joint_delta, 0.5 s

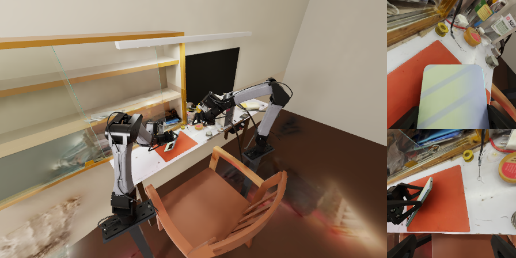R joints 48 83 59 -24 9 50, 282 -124 145, 55 38 -75, 3 -90 -43, 92. L joints -36 116 55 30 30 -25, 349 42 52, 29 -84 -46, -61 -53 59, 79. Camera -402 326 689, 70 -42 -58, -51 -86 0

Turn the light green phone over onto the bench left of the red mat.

R546533363906525696500 L472476378769429204487
